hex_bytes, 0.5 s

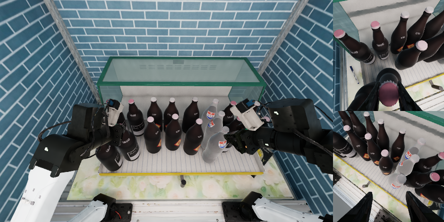R 234 411 255, -39 71 58, 82 -1 57, 59. L -173 460 301, 21 69 69, 96 0 -29, 31. Camera 798, 1 76 65, 100 -1 0

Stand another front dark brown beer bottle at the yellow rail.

8008008008008008005A47768407907CA7F9818FFF
